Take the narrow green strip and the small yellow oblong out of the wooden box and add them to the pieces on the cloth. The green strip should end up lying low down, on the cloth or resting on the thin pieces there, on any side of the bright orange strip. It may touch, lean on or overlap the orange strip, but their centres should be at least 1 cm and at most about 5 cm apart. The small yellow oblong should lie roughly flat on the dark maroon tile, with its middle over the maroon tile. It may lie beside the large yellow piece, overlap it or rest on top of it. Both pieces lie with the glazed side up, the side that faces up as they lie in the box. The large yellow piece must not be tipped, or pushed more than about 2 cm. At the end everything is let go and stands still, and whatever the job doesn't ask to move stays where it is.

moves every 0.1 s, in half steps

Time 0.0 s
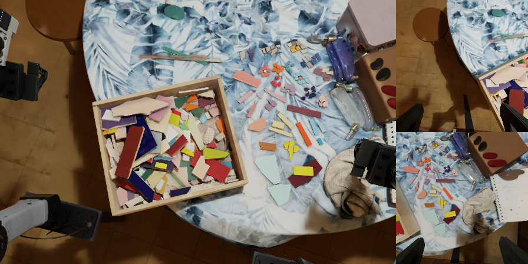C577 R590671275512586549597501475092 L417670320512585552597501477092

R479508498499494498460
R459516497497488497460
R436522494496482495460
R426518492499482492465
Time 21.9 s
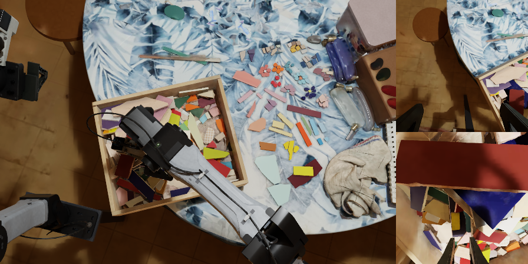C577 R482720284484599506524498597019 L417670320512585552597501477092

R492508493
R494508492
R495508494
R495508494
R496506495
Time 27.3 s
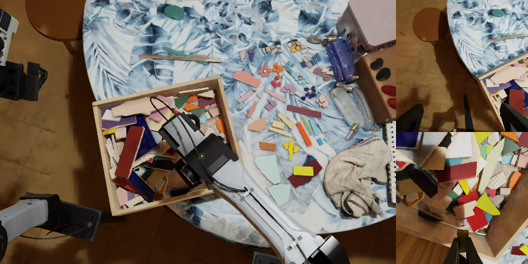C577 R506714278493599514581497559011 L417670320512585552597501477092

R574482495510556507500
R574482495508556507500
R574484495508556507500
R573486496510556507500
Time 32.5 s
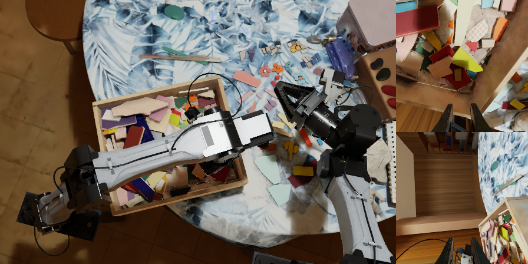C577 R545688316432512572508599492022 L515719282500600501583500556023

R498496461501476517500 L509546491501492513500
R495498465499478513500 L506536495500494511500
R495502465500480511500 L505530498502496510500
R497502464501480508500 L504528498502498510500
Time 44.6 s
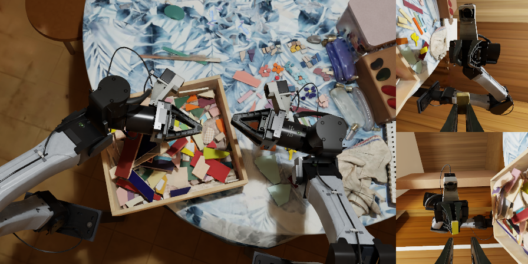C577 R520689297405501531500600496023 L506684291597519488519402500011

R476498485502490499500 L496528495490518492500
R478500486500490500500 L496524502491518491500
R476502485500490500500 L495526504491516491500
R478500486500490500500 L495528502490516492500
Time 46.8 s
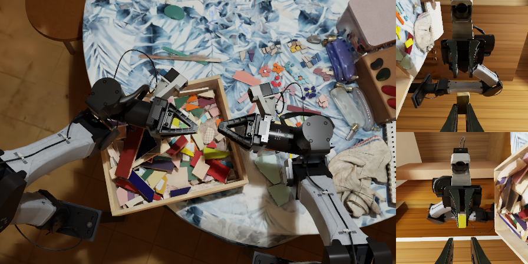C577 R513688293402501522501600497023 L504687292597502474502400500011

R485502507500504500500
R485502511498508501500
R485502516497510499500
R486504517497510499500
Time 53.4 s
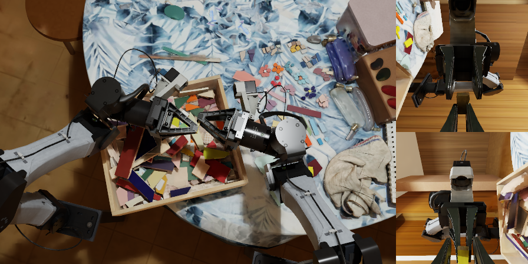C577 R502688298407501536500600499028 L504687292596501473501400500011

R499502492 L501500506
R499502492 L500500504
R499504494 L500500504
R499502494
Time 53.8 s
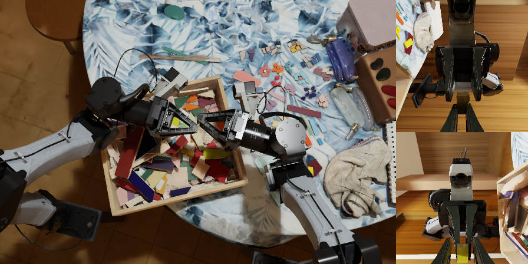C577 R502688298406501535500600498028 L504687292596501474501400500011

hold
hold
hold
hold
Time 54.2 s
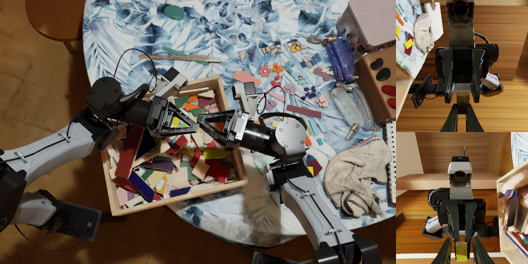C577 R502689297406501534500600498028 L504687292597501474501400500011

R500498500500500500481
R500498500500500500481
R500498500500502500491
hold
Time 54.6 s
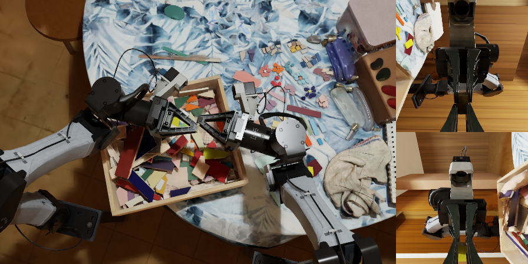C577 R502688297406501534500600499011 L504687292597502474502400500011

hold
hold
hold
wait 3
L500500500500500500523
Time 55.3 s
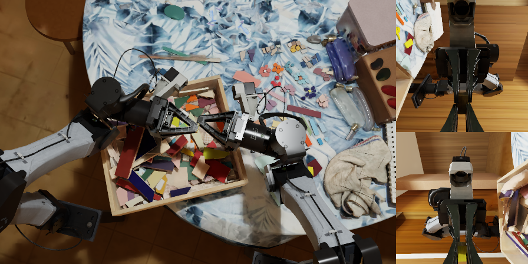C577 R502689297406501534500600498011 L504687292597502474502400500016

L500500500500500500523
L500502500500500500513
R502492504
R502492504
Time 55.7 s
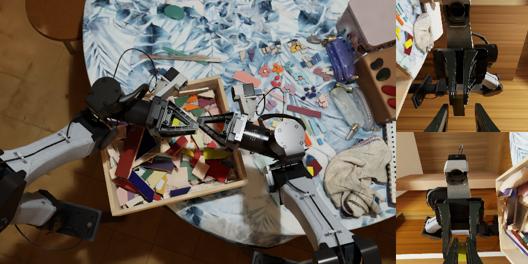C577 R502689297406502534501600497011 L504686292597501474501400500033

R502492504
R502494504
R502494504
R526496514503504492500
R548500524504510485500
R569502535509514476500 L495502504
R575500540517514470500 L493502508
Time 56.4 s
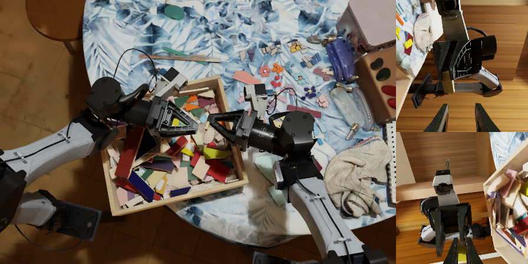C577 R510694300409514540509599487011 L504687292597501474501400500033

R561488534525510473500 L493502508498498501500
R561488532530508469500 L482502519
R566500534525508462500 L475502527498496501500
R554498532524506470500 L475502522
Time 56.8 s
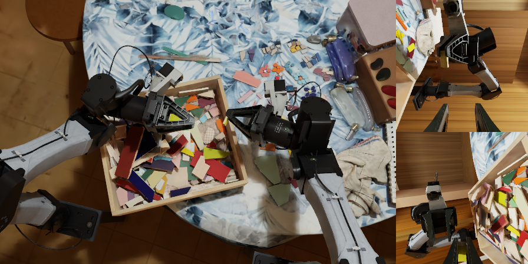C577 R519696303414526544522596485011 L503686295597501477501400500033

R560498536528506465500 L470502520
R568512533521508460500 L462502524498502501500
R558512531518508468500 L467502519
R564516530518508463500 L463502519498502501500
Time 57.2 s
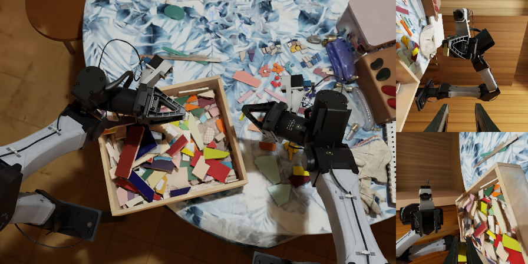C577 R528698306422538550538592490011 L498686300598501480501400500033

R572526524511508457500 L459502521498502501500
R559522524511506466500 L465502516
R566522525511504462500 L466502513498502501500
R573532515505504458500 L466502511
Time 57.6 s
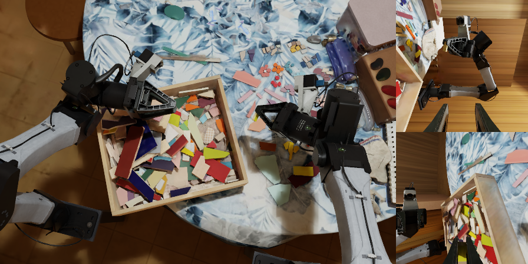C577 R539701306432551553555583489011 L492686305598501482501400500033

R589538512503504453500 L466502511
R594540508503504448500 L472502506498504501500
R567530511504500461500 L484502498
R566532505502498460500 L489502496
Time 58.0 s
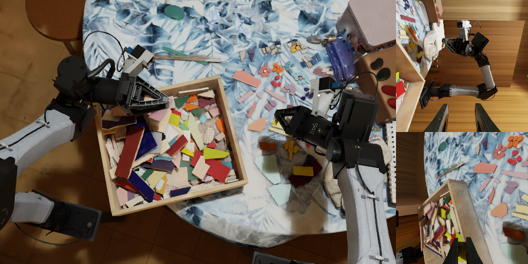C577 R550705305445564554570570487011 L489686307599501483501400500033

R573534496496498458500 L493502494
R586542487491496451500 L494502496
R589544484490494450500 L494502496
R588546480488492449500 L495502498
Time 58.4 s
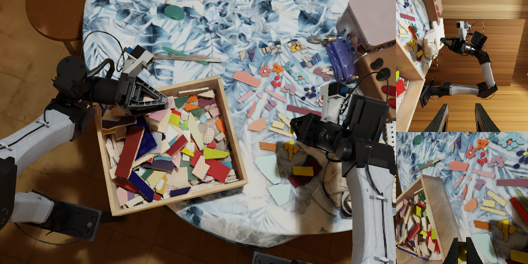C577 R562711300462578549585551485011 L488686307598501482501400500033

R585550475484490450500 L497502497
R581554470480488452500
R579556466479486453500
R574564464475484454500
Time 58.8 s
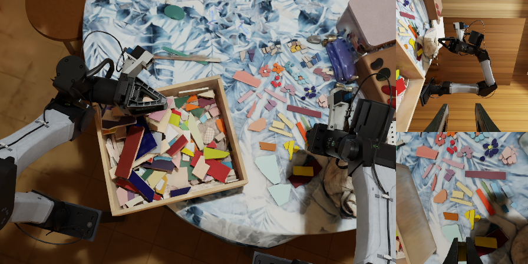C577 R573717294480589540595528486011 L488686306598501481501400500033

R570572460471484456500
R551562466475488470500
R540568462473490475500
R532570464474492481500
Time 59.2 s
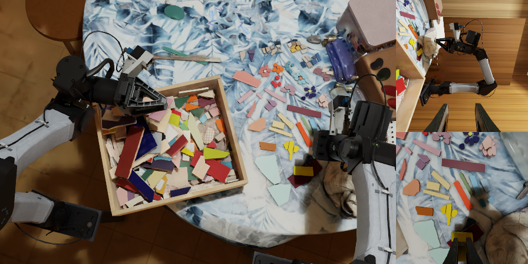C577 R580722291493595531599510491011 L488686306598501481501400501033

R528574465473494484500
R524568471476494485500
R519552478480496489500
R513546481483496492500
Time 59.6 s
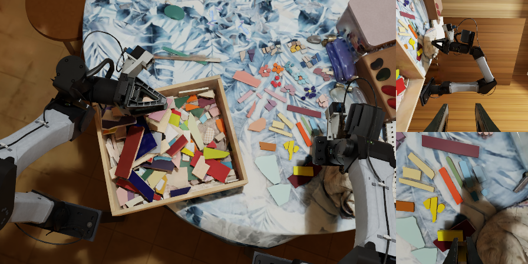C577 R583728288499597523600503493011 L488686306598501481501400500033

R510544484484498494500
R508546483485498496500
R506546484486500498500
R503544483486500498500
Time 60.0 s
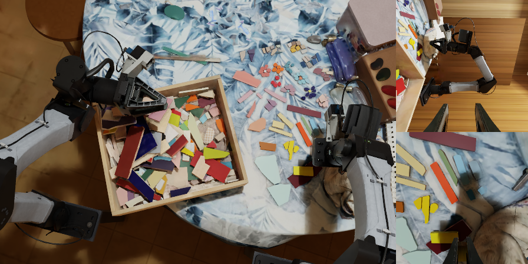C577 R584732286502598520600499494011 L488686306598501481501400500033

R504544485486498498500
R502542486486498498500
R501536487488498499500
R499530487489500500500
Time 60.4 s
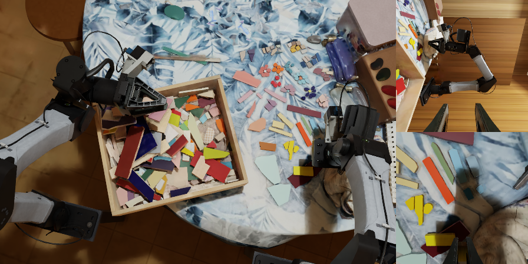C577 R585734286504598518600497494011 L488687306598501481501400501033

R498526490492498501500
R496526491492498501500
R496526491492498501500
R495526489490500502500
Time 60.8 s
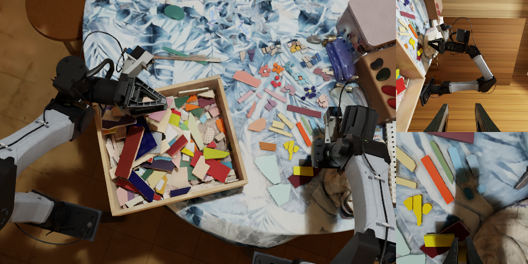C577 R585735285504599517600497494011 L488687306598501481501400501033

R496520491492500501500
R498512495
R499504498
hold
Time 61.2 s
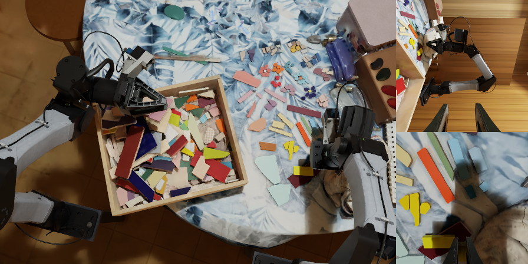C577 R585737285504599514600497495011 L488687306598501481501400501033

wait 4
R501506497
R501512497496502502500
R503516497495504502500
R503518497495506502500
R504512498496506502500
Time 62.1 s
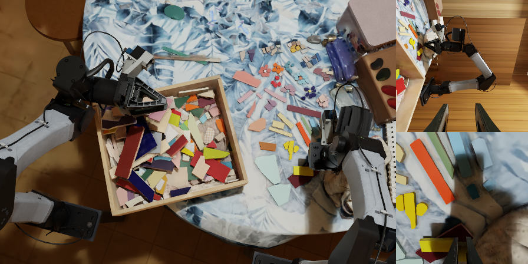C577 R585740284503599510600498495011 L488687306598501481501400501033

R506512499496506502500
R505514498496506502500
R506514499496508502500
R506514499496508502500
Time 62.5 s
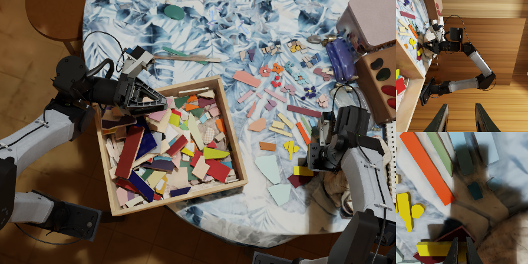C577 R584742283502600507600499494011 L488687306598501481501400501033

R507510501498508501500
R506510499498506501500
R506510499498506501500
R505514498496504502500
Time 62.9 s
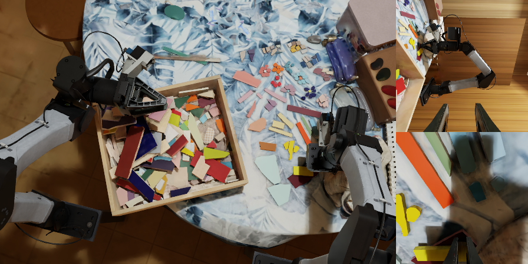C577 R584744282501600505600499493011 L488687306598501481501400501033

R505516496496504502500
R505516496495504502500
R500500500500500500500
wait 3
R504498498
R504496498
R504496498500502500508
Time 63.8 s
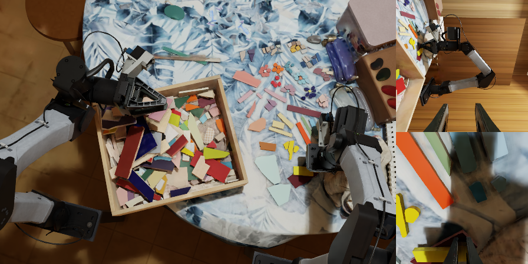C577 R584745282501600504600499493012 L488687306598501481501400501033

R504496498500502500508
R504498498500502500506
hold
hold
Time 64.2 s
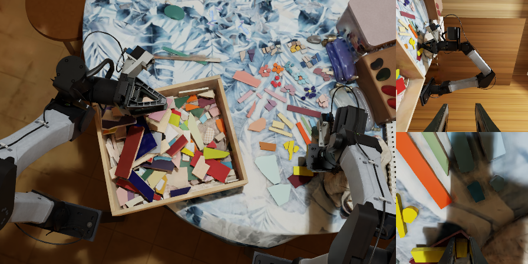C577 R585745282502600504600499493018 L488687306598501481501400501033

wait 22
R501484506505500498500
R502472510510500498500
R504448518519498494500
R506428524527498492500
R509406525534498489500
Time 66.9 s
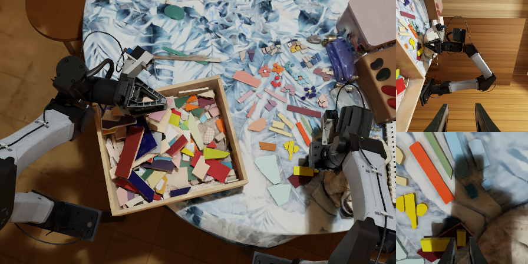C577 R585739284503599511600498492019 L488687306598501481501400501033

R509392525538500487500
R507390516540500486536
R506390513538500487536
R505412506530500489517
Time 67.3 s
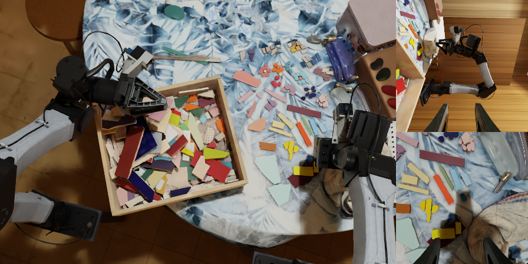C577 R586720287510593535599493491054 L488687306598501481501400501033

R503434503524500489500
R503462503513500494500
R503480503506500495500
R503492503
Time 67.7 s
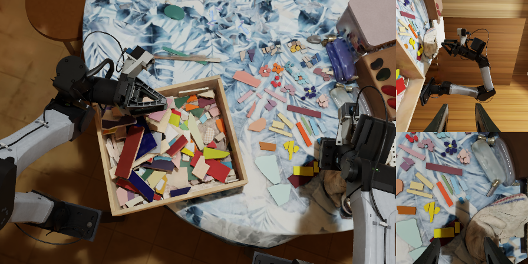C577 R586714287512590542599491491054 L488687306598501481501400501033

R503494503
R503494503
R503494503
R503494503
R503494503
R503494503
R503494503
R503496503
R503496503
R503496503
R503496501
R501496502
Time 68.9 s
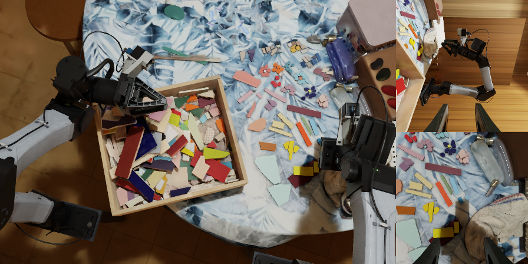C577 R586714287512590542599491490054 L488687306598501481501400501033

hold
hold
hold
hold
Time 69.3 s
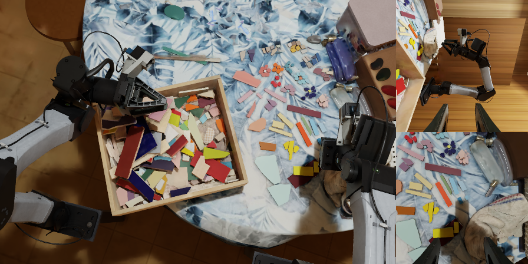C577 R586714287513590542599491490054 L488687306598501481501400501033

hold
hold
hold
hold
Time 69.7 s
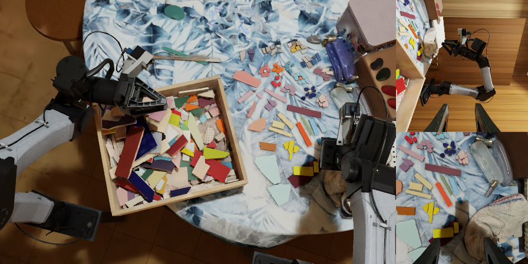C577 R586714287513590542599491490054 L488687306598501481501400501033

hold
hold
hold
hold
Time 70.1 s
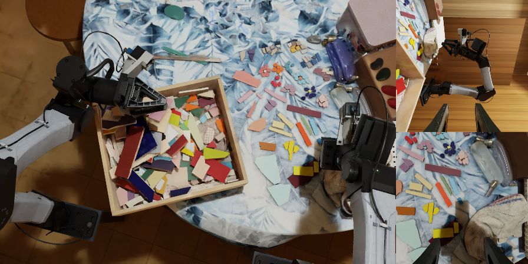C577 R586713287513590542599491490054 L488687306598501481501400501033

done
